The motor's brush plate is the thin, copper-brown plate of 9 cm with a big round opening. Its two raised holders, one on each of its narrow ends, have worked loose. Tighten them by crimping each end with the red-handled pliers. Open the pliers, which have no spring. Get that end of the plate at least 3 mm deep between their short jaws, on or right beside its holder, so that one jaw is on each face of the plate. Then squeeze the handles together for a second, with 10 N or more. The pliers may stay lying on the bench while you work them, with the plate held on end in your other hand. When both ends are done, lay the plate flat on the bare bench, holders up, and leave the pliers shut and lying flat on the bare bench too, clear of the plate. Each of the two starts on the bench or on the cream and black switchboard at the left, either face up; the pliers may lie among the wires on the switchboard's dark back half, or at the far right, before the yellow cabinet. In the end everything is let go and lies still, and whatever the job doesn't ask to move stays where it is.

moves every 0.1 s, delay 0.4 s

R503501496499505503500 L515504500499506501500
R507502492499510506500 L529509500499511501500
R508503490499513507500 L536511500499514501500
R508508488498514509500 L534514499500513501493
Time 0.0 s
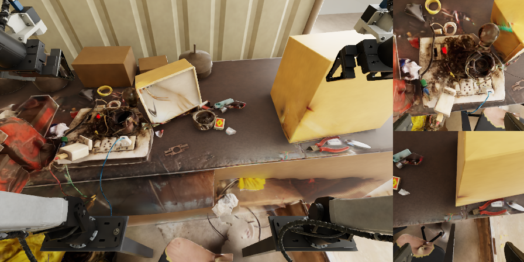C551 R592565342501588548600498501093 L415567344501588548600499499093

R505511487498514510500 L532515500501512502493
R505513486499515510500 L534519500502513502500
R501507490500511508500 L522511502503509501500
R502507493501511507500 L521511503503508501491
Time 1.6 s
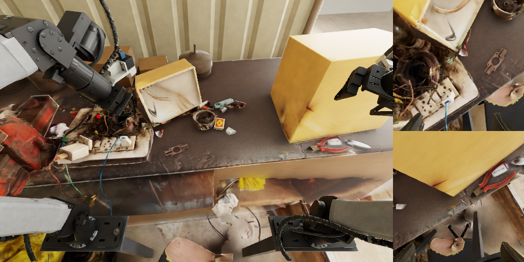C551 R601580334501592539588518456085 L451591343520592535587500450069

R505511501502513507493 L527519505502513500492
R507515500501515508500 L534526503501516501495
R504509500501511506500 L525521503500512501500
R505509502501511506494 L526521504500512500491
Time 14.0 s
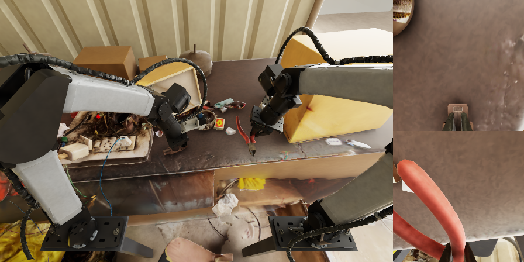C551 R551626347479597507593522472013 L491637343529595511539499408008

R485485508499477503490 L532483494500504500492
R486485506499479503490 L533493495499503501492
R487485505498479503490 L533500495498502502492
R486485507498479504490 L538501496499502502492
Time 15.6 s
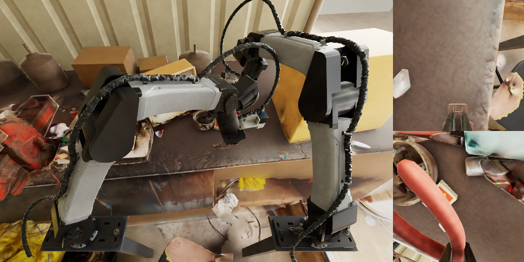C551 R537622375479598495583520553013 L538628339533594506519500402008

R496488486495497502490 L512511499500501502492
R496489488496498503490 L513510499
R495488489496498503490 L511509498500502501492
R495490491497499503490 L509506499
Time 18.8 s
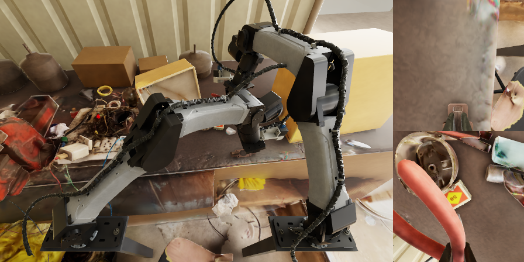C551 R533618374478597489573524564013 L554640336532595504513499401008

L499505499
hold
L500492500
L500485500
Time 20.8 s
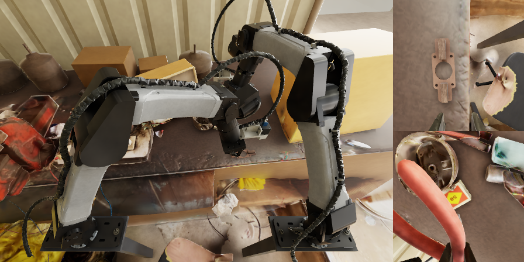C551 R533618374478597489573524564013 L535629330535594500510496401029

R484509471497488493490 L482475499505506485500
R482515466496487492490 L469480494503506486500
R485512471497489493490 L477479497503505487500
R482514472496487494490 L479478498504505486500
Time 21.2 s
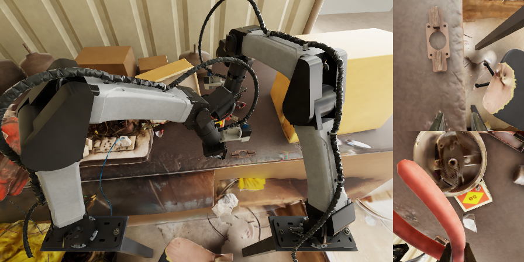C551 R526619367484598486566521572013 L524629327543590499507495400029

R481515474496487494490 L477480496504506486500
R481520473495486493490 L469482493503506487500
R486521476494489493490 L477481496503506488500
R490528479492490492490 L483480497504506488500
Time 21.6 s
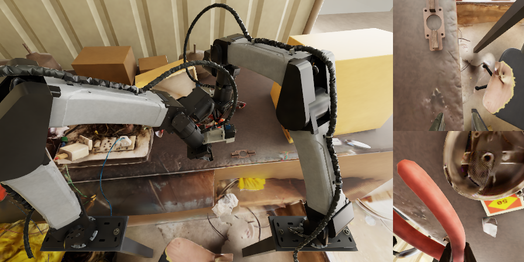C551 R521622359492598481560520578013 L514628325548587498504495400029

R496531484491491492490 L486482496503506489500
R499531487491492492490 L484484495503505491500
R501528488492493493490 L487484496503505491500
R501524487493493494490 L490484496503505492500
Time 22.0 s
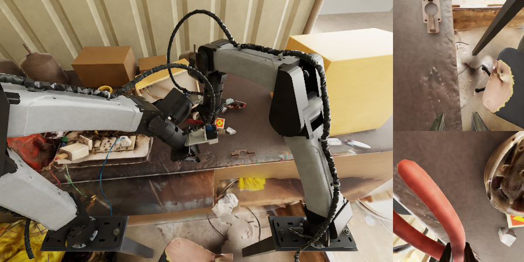C551 R512624352497598481549518585013 L504626323556583497501496400029

R500521486493493494490 L492486496502504493500
R501520487493494494490 L493486497502504493500
R501521488493494494490 L492487496501503494500
R503521488493495494490 L491488496501503494500
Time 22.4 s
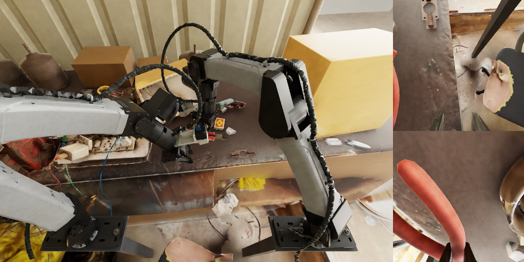C551 R510630350502597477545520587013 L498625322560580496499497400029

R503520487493495494490 L491488495501503494500
R504517488493495494490 L494489496501503495500
R505515489494496494490 L497489496501503496500
R506514490494497494490 L499490497501502496500
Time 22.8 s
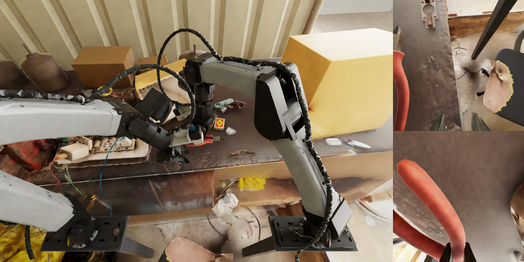C551 R509632349503597476542521588013 L496624321562578496497497400029

R508513490494497494490 L499490497501502497500
R507513490494497494490 L499490497501502497500
R507514490494497495490 L499490497501502497500
R506512490495498495490 L499491498500501497500
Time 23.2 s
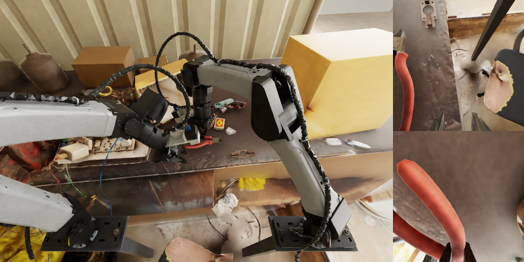C551 R508633348504597475540521589013 L494624321564577496496498400029

R505508493497499497490 L499495498
R504503495498499498490 L499499499
R503502496
R502500498
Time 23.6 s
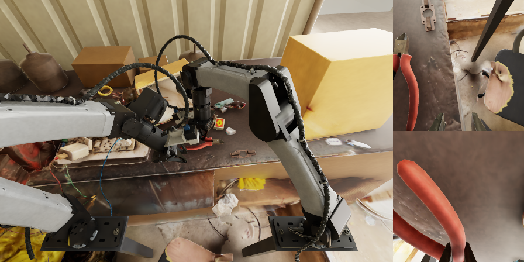C551 R508635347507596472540523589013 L494622321565576496495499400029

hold
hold
hold
hold
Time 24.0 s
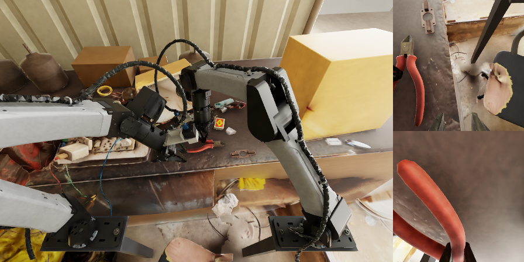C551 R509637346510595471539524589013 L494621320566575495494498400029

hold
R500504501500498500490
R499508501500496500490
R499512501500494500490
R499516501500493500490
R498515502500494500490
R498512503501496501490
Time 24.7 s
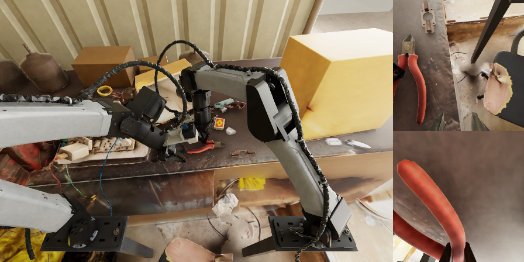C551 R510637346510595470538524589013 L494621320566575495494498400029

R497508504501498501516
R497505504501499501516
R497503504501499501514
R497503504
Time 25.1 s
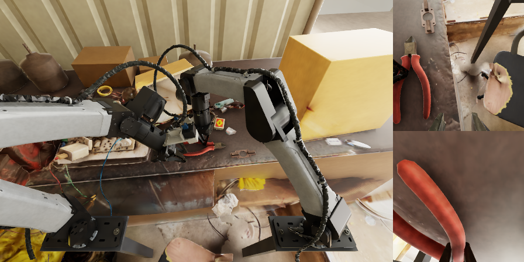C551 R510639345512594470534525591013 L494621320566575495494498400029

R497503503
R498504503
R498496502
R498488502
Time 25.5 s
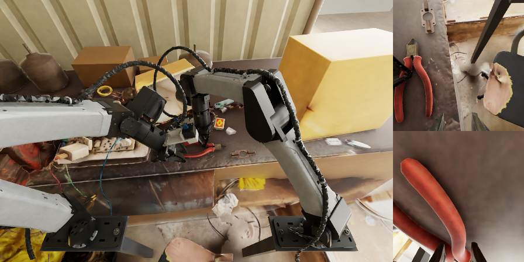C551 R510640345513594470532525591028 L494621320566575495494498400029

R499480502
R501476499
R504477496
R505478495500499498500
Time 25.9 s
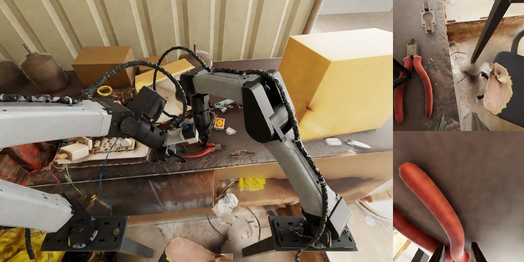C551 R509640346512595470532525592028 L494621320566575495494498400029

R508479493500497498500
R511477493502495498500
R517473490504492498500
R524469488505490498500
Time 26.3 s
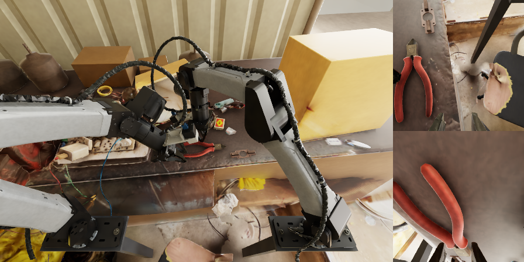C551 R508635347511595472531523592028 L494621320566575495494498400029

R531468486508487500500
R535472489512485502500
R539480489513483502506
R536486494514483503506
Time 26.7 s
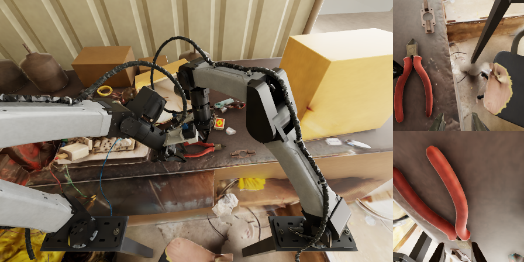C551 R512633345516595472527523593028 L494621320566575495494498400029

R531491498514484503500
R521494502512488503500
R516499505511490503500
R513502506510492503500
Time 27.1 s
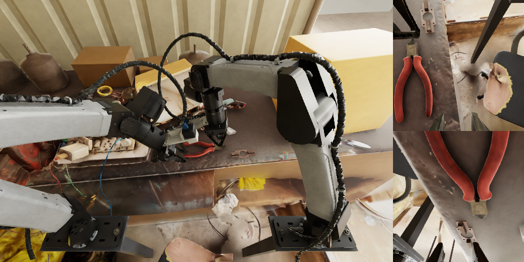C551 R522627338521595478516519597031 L494621320566575495494498400029

R514504503509493503500
R512502504509494503500
R509499505508495503500
R508498506508496503500
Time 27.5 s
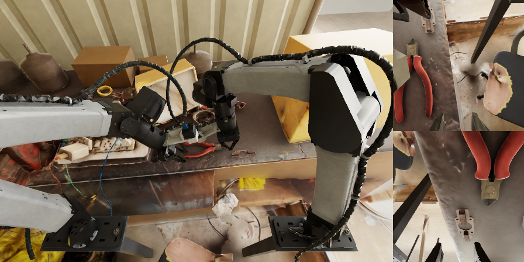C551 R531627334523597489500512599033 L494621320566575495494498400029

R508498505507497503500
R509498504507497502500
R509498504507497502500
R507496504506498502500
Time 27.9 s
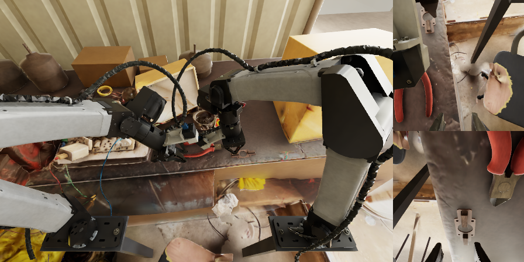C551 R534630333523597494492508599033 L494621320566575495494498400029

R505495504505500503500
R503493505505501503500
R504493504504501502500
R505493503504501502500
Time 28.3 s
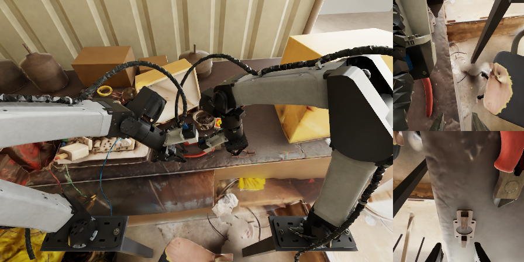C551 R536632332524597497488506599033 L494621320566575495494498400029

R505493503503501502500
R504493503503501502500
R501496503
hold
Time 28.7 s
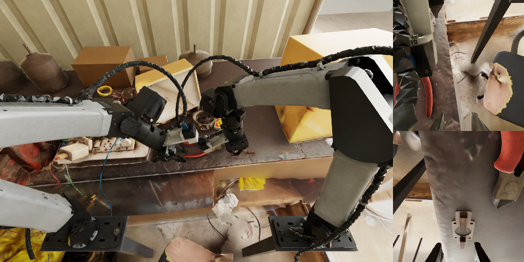C551 R536632333523597499487504599033 L494621320566575495494498400029

hold
hold
hold
hold
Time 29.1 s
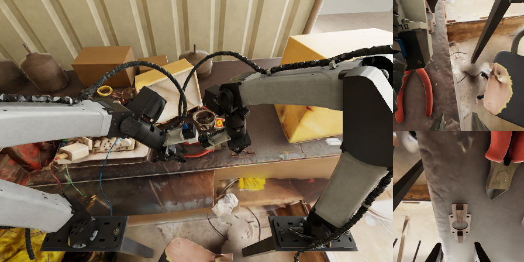C551 R537630334521598502487501599033 L494621320566575495494498400029

R499508500
R499515501
R499514500
R498516501
R497518502
R497520502499499498500
